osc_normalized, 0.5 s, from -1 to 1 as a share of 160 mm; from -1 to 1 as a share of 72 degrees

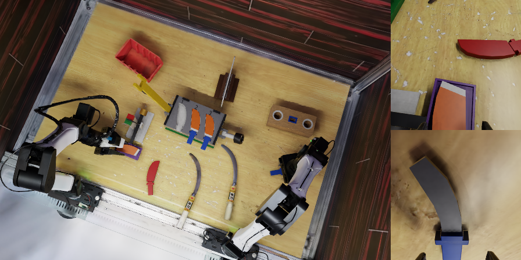R 318 -401 32, -13 19 -97, -86 -51 1, 48. L 201 188 58, 5 -82 -57, -100 -9 3, 43. Camera 69 -144 1469, 20 7 -98, 33 -94 0

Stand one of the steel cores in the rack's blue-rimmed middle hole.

[0.002, -0.001, -0.007, 0.001, -0.007, 0.002, -0.06, 0.017, 0.040, 0.162, 0.314, 0.010, -0.021, 0.06]
